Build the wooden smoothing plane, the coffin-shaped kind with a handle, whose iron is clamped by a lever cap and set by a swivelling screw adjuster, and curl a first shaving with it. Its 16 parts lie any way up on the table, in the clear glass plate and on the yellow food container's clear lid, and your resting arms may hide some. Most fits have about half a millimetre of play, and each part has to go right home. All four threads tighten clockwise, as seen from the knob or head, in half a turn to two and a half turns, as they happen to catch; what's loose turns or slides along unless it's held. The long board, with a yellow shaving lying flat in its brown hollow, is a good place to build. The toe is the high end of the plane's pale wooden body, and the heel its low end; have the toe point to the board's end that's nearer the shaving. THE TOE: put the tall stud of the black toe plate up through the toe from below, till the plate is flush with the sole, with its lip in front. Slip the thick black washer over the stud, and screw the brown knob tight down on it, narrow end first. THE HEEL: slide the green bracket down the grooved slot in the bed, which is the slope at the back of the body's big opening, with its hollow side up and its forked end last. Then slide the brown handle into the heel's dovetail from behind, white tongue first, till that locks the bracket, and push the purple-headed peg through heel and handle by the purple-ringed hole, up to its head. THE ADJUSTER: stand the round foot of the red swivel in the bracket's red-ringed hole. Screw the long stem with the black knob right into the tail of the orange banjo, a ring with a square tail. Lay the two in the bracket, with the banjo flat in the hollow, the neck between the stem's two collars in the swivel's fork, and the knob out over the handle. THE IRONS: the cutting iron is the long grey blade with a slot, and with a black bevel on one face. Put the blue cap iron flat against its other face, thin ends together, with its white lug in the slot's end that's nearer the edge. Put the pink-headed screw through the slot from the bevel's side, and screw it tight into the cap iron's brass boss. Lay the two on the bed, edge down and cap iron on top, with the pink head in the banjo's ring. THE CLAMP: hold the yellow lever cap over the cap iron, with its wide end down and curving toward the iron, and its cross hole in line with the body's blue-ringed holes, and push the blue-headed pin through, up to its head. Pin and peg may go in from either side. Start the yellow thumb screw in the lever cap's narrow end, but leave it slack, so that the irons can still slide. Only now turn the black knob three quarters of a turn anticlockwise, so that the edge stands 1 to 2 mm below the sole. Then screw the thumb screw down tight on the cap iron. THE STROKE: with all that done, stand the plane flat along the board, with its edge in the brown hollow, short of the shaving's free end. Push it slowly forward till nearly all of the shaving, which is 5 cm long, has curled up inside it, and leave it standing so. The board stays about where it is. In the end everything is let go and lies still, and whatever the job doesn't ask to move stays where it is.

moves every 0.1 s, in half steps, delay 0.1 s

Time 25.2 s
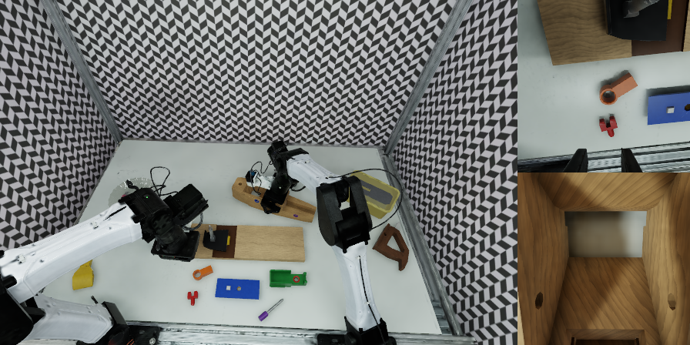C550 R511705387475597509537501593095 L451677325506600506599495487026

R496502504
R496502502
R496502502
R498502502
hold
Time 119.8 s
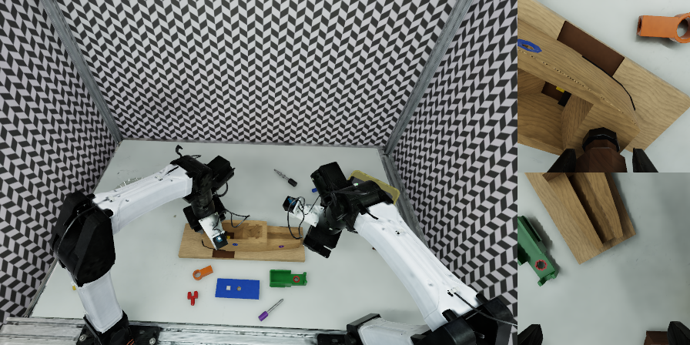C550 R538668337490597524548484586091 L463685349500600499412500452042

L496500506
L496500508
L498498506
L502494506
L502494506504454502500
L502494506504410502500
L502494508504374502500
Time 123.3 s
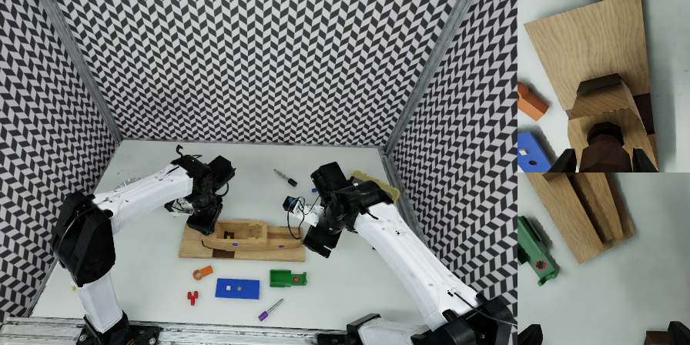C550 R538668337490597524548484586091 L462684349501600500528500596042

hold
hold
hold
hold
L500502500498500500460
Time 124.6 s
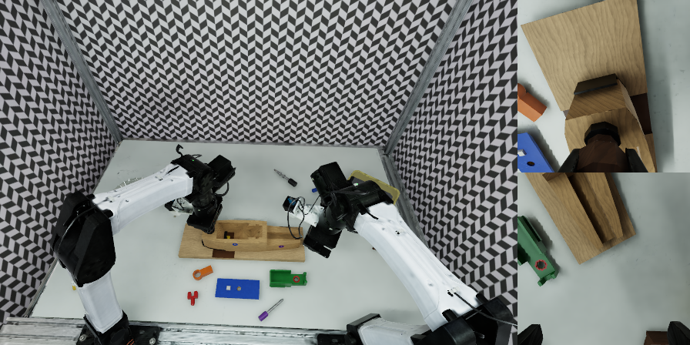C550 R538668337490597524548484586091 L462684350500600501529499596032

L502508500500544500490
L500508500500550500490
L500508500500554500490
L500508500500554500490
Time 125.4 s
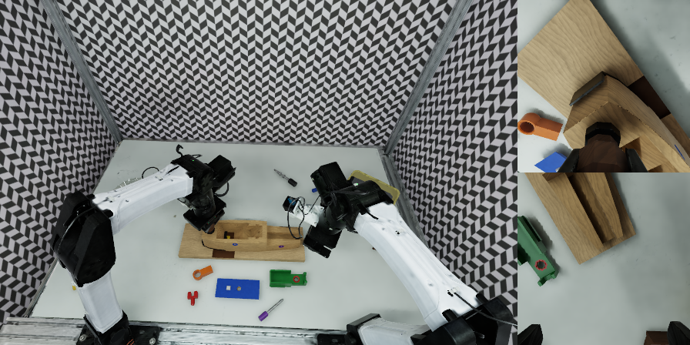C550 R538668337490597524548484586091 L462684350500600500570500571032

L500508500500556500490
L500508500500556500490
L502508500500556500490
L500508500500558500490
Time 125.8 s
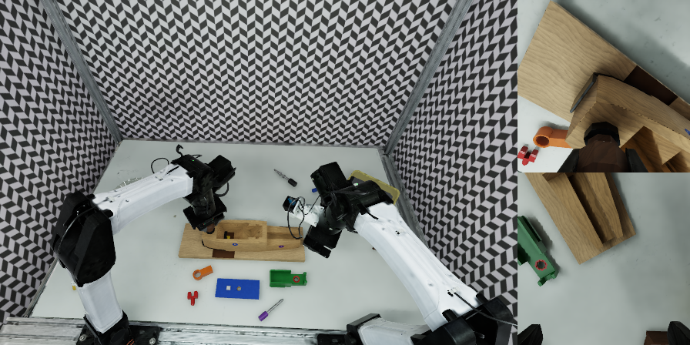C550 R538668337490597524548484586091 L462684350500600500587500550032

L500508500500558500490
L500508500500556500490
L500508498500556500490
L502508498500556500490
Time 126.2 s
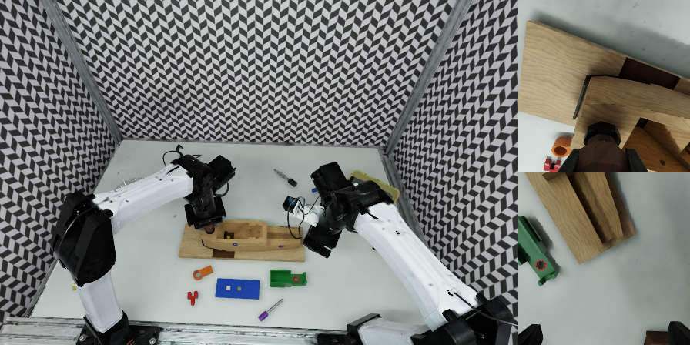C550 R538668337490597524548484586091 L462684350500600500597500525032

L502508500500558500490
L500506500500558500490
L502506500500558500490
L502506500500556500490
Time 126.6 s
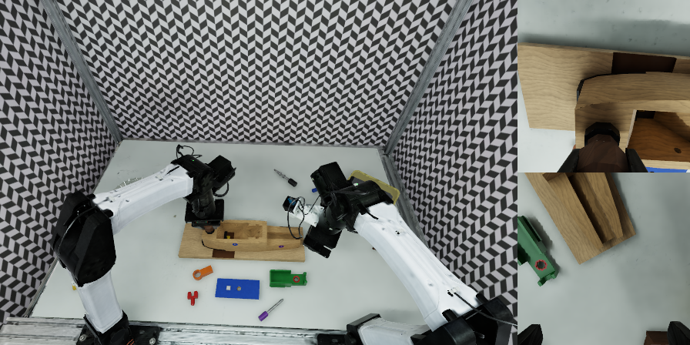C550 R538668337490597524548484586091 L462684350499600500600500498032

L502506500500556500490
L502506500500556500490
L502506500500556500490
L502506500500556500490
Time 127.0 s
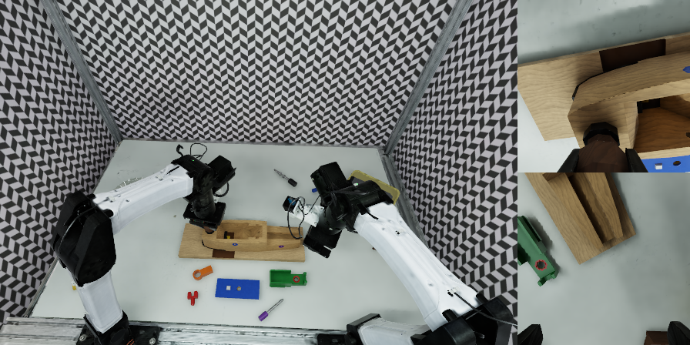C550 R538668337490597524548484586091 L462684350499600500596501471032

L502506500500558500490
L502506500500558498490
L502506500500558498490
L502506500500556498490
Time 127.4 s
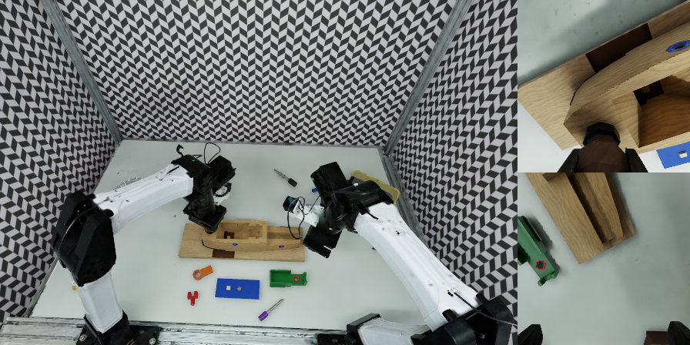C550 R538668337490597524548484586091 L462685350499600500584501446032

L504506498500556498490
L504506498500556498490
L502506498500558498490
L502506500500558498490
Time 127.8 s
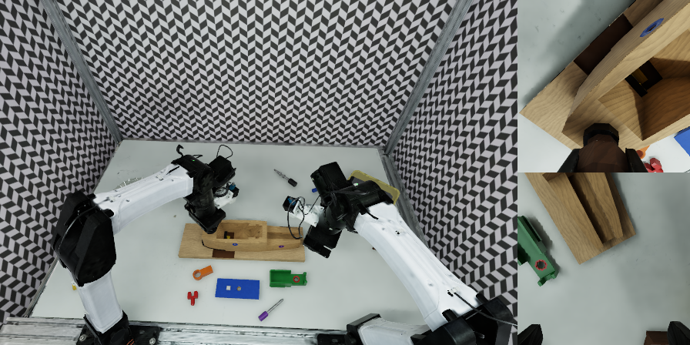C550 R538668337490597524548484586091 L462685351499600500567501426032

L502506500500556498490
L502506498500556498490
L502506498500556500490
L502506498500558500490
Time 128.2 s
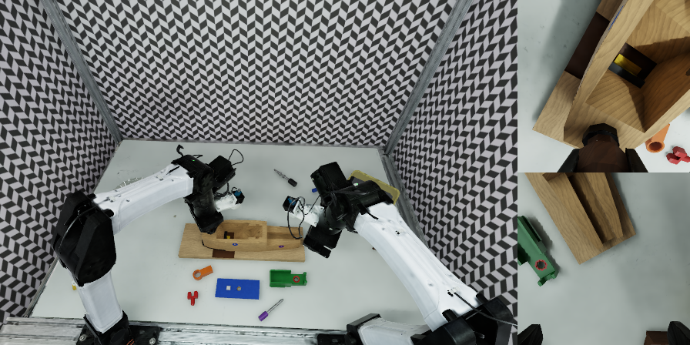C550 R538668337490597524548484586091 L463685351498600500545501411032

L502506498500558498490
L502504498500556498490
L502506498500556498490
L502504498500556498490
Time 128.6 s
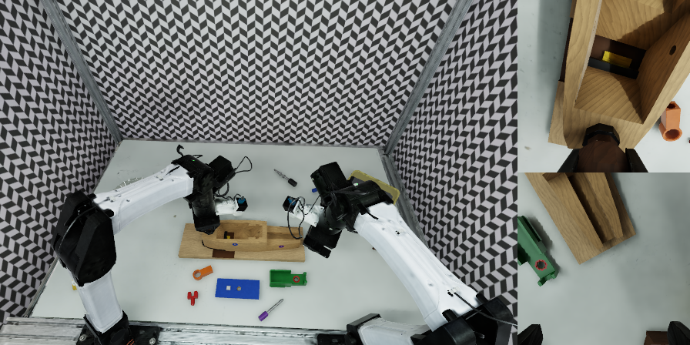C550 R538668337490597524548484586091 L463685351498600500519500402032

L502504498500558498490
L502504498500558498490
L502504498500558498490
L502504498498556500490
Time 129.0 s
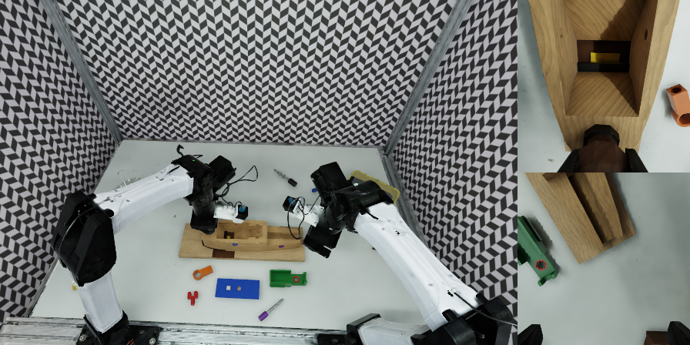C550 R538668337490597524548484586091 L463685351498600501493501400032

L502504498498558500490
L502504498500558500490
L502504498500560500490
L500500500500500500490
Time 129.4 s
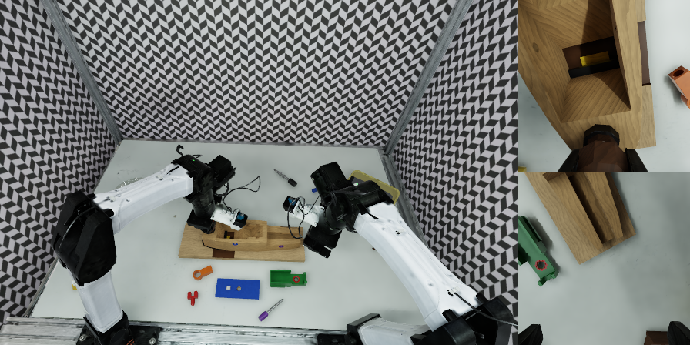C550 R538668337490597524548484586091 L463685351499600501468500405032

L500500500500500500490
hold
hold
hold
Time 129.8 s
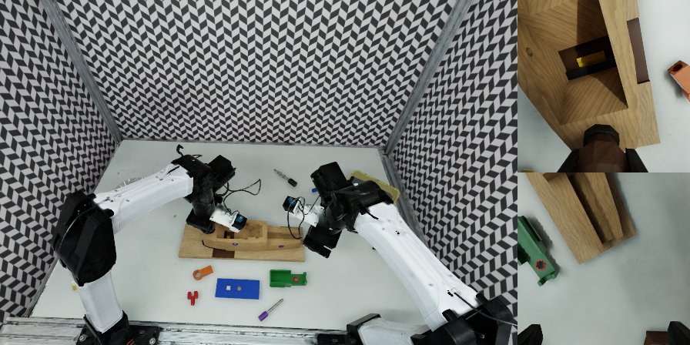C550 R538668337490597524548484586091 L463685351499600501467500406032

L502500500500508500490
L502500500500516500490
L502500500500522500490
L500500500500526500490
L500500500500530500490
L502500500500532500490
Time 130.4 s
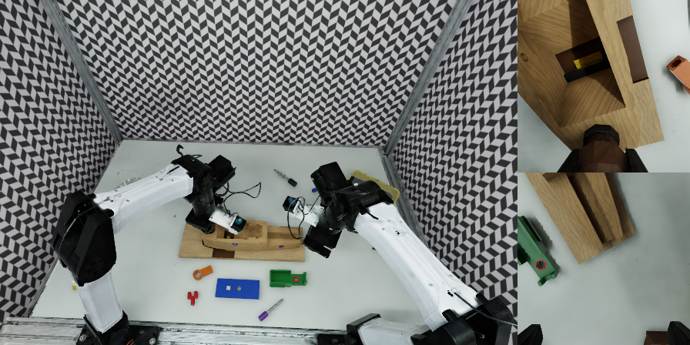C550 R538668337490597524548484586091 L463685351499600501458500409032

L500500500500524500490
L502500500500516500490
L500500500500510500490
L502500500500508500490
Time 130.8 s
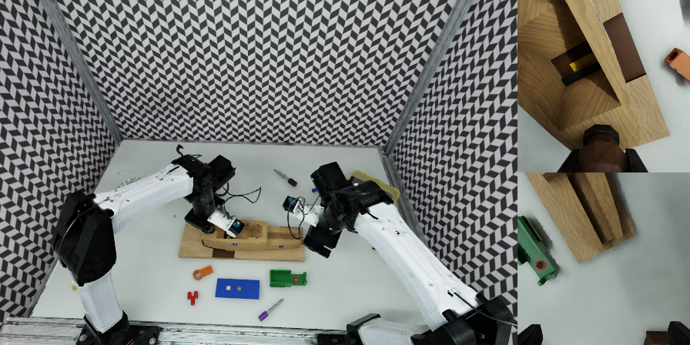C550 R538668337490597524548484586091 L463685351499600501451500413032

L502500500500506500490
L500500500500512500490
L500500500500518500490
L500500500500522500490
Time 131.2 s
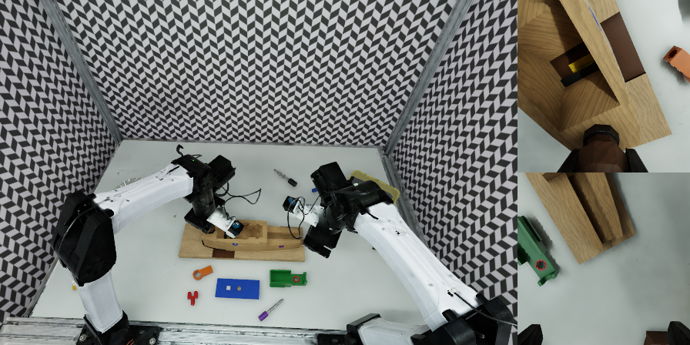C550 R538668337490597524548484586091 L463685351499600501448500415032

L500500500500524500490
L500500500500526500490
L500500500500528500490
L500500498500528500490
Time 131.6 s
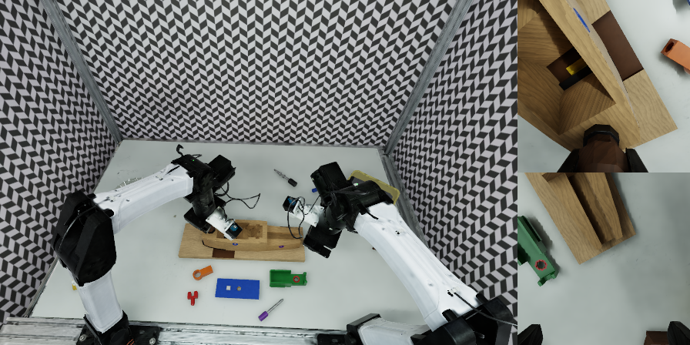C550 R538668337490597524548484586091 L464685351499600501438501421032

L500502498498528502490
L498502496498520502490
L496502494498514502490
L496502492498508502490
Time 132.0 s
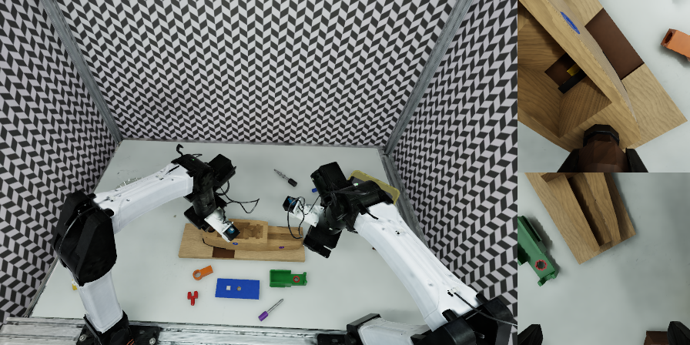C550 R538668337490597524548484586091 L464684352499600502431501427032

L496502492498506502490
L496502492
L496502492
L496502492
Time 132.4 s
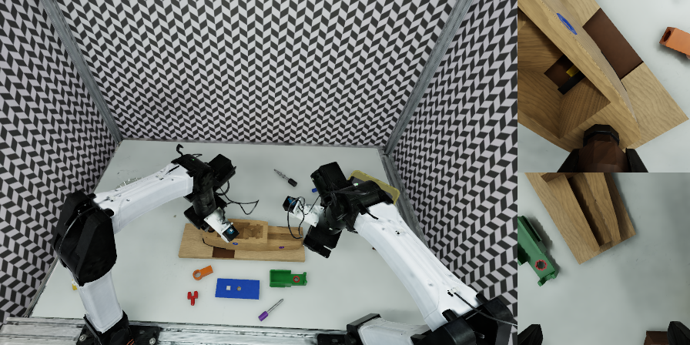C550 R538668337490597524548484586091 L464684351499600502430501429032

L496502492
L496502492
L496502492
L496502492
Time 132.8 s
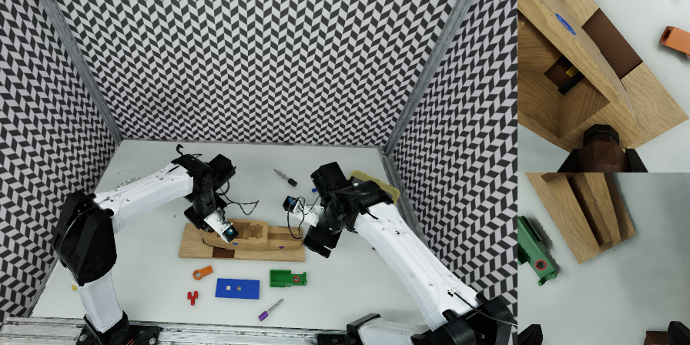C550 R538668337490597524548484586091 L464685351499600502429501429032

L498502494
L498502494
L498502494
L498502494
L498502494
L498502494
L498502496
L498502496
L498502496
L498502496
L498502496
L498502496
L498502496
L498502496
R500510494496494504471 L500500498
R500520490492490506471 L502500500
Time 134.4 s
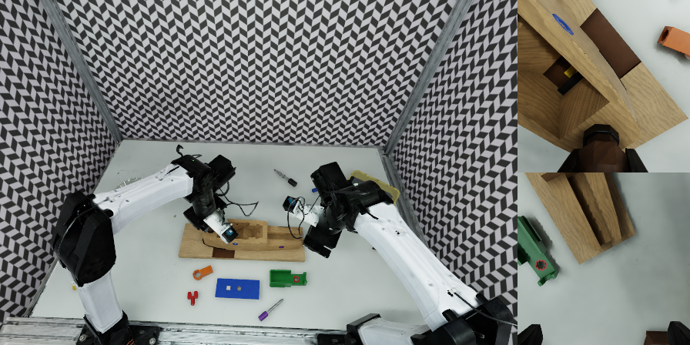C550 R538668337490597524548484586078 L464685351499600502429501429032

R499540480487480515485
R497554472483472521500
R491560468483466527500 L502500500500498500514
R483554469487462533500 L502500502500498498514
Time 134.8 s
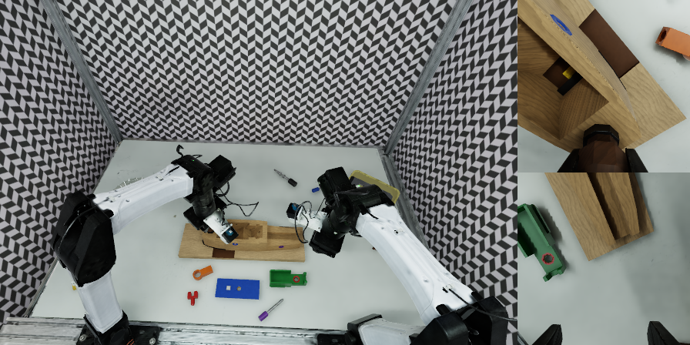C550 R540676333483598513542495591063 L463685350498600501429500429032

R477548469492460538500 L504490506502500498513
R475544469496460542500 L509478516506498494500
R471540469500462546500 L511450518506498494500
R467536469504464548500 L511422516506498494500
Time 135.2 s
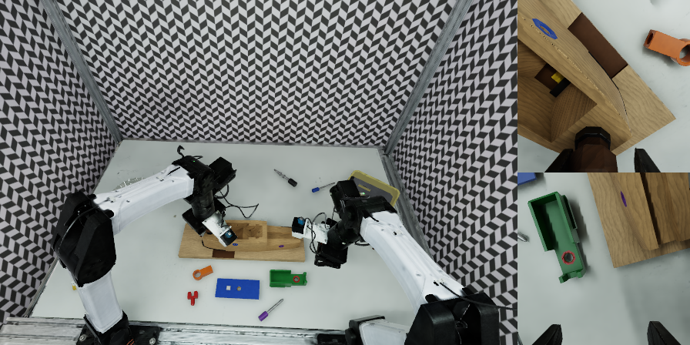C550 R540685328466594503528507596063 L462684349496600499429497430045

R465528474508468548500 L498410500511494487500
R465520478512472546500 L485418481515488483500
R467512481512476540500 L475426467517486481500
R467510483514480537500 L472438461523482477500
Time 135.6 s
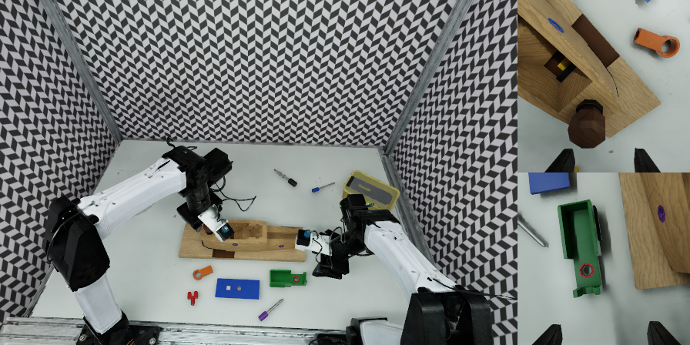C550 R537690324449586501515508599063 L459672345498600502430500428045

R469508485511484534500 L478456465523482475500
R471508485511488532500 L485476471521482475500
R473504489509490528500 L498478490523484475500
R477502489509492524500 L506480502523484475500
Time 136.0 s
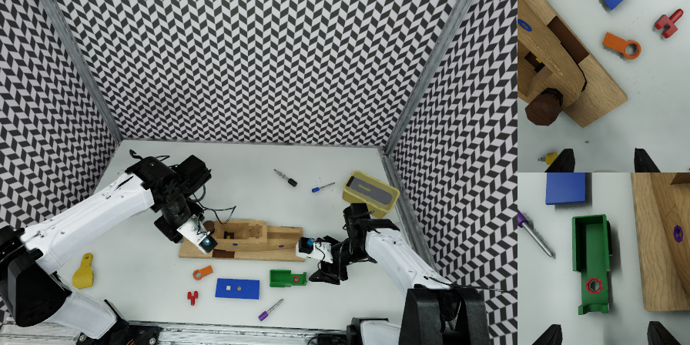C550 R534693322438579501508505600063 L452669335503600507435507424045

R478502491507494520500 L512482507521486475500
R480504491505494518500 L515484511521488475500
R480502491503496516500 L517486515519490477500
R478502491503496514500 L517486515519490477500
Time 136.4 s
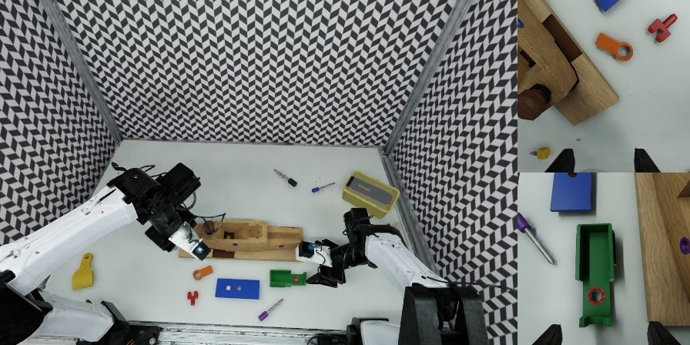C550 R532694322434575502505502600063 L449669332506599511438512422045

R477504489501496514500 L519486517519492477500
R479506487501498514500 L519486515519492477500
R481502487499498512500 L521484519517492477500
R483500489498498510500 L525482523515494479500
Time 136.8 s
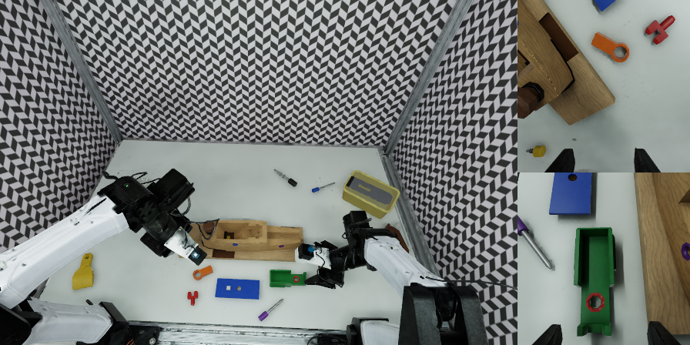C550 R531695321432573503505500600063 L447670330508599513440515421045

R486494493498498508500 L527480527515494481500
R488496491496498508500 L527482527513494481500
R487496489496498508500 L527482527513496481500
R487496489496500508500 L527482527513496481500
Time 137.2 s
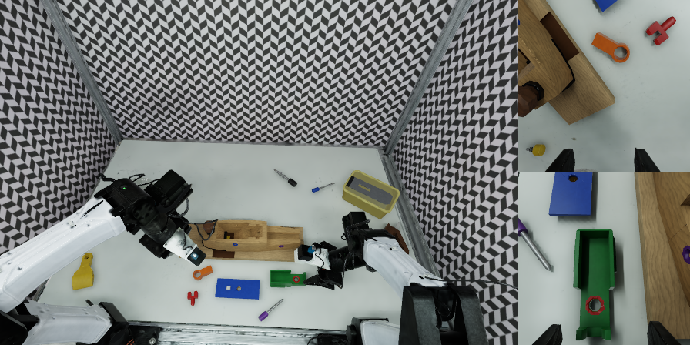C550 R530695322431572504504499600063 L448669330509599514441517421045

R489496488496500506500 L523482525513496483500
R494498492 L519486519509496488500
R498496498 L513490513508498492500
L506496508
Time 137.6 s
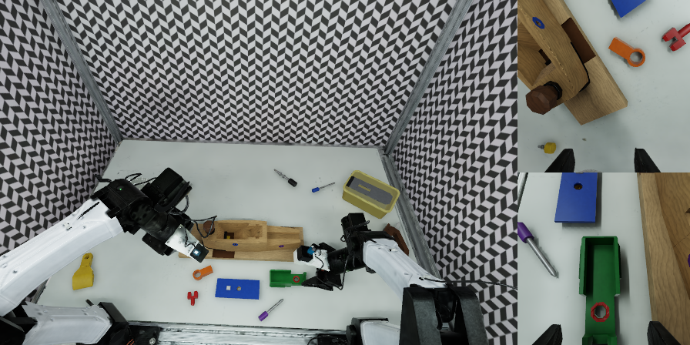C550 R529695321429570503504500600063 L451668332515597519444524421045

L502498506
hold
hold
hold
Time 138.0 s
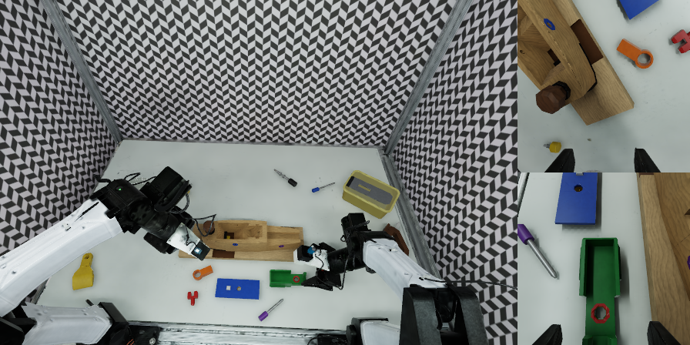C550 R529695320429570502504501600063 L451667333517596520444526421045

hold
hold
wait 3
R486514499
R474528497
